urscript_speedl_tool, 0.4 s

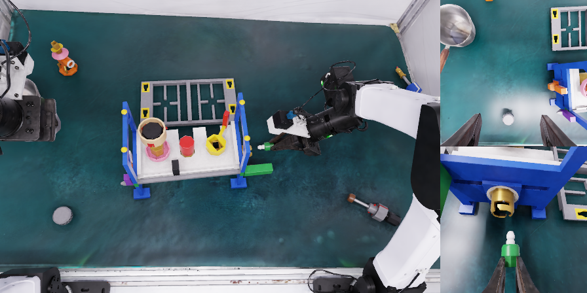R 163 679 344, -73 68 -7, -11 -2 99, 13. L -294 502 283, 0 91 40, 100 -1 1, 61. Camera 724, 4 90 44, 100 -5 0

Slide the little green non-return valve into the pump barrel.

speedl(in_tool([0.000, 0.001, 0.000, 0.00, 0.01, -0.01]), a=5) # right
rq_move(236) # right
speedl(in_tool([0.000, 0.000, 0.000, 0.00, 0.00, 0.00]), a=5) # left
rq_move(87) # left
